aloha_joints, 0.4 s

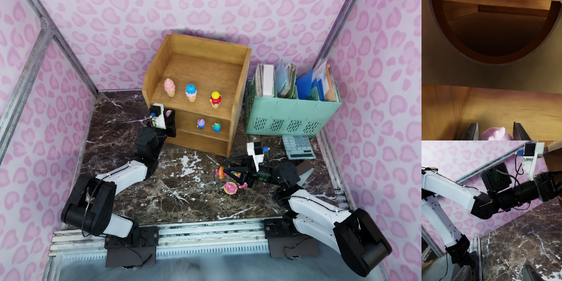R joints 29 57 9 59 -46 34, 178 -67 248, 24 96 14, 88 -16 -44, 43. L joints -24 88 37 48 -5 -5, 423 139 227, 95 -31 -6, -30 -95 9, 30. Camera -110 2 972, 47 -2 -88, -6 -100 -1
[-0.414, 1.528, 0.652, 0.833, -0.091, -0.092, 0.33, 0.514, 0.992, 0.160, 1.032, -0.809, 0.602, 0.47]

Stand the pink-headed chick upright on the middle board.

[-0.413, 1.557, 0.624, 0.876, -0.081, -0.091, 0.00, 0.514, 0.992, 0.160, 1.032, -0.809, 0.602, 0.47]
